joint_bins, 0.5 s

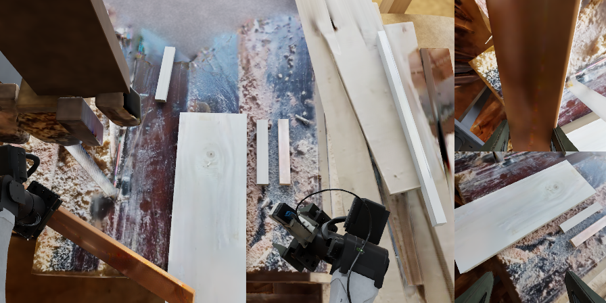R joints -22 76 68 -70 -42 -77, 274 -221 214, 40 55 -73, 85 -53 7, 77. L joints 13 92 86 -77 0 -48, 301 300 181, 11 3 -99, 87 -48 8, 41. Camera 91 -101 1076, 38 1 -92, 3 -100 0

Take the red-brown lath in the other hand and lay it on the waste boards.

166 111 112 136 124 143 214 82 105 103 123 126 53 0
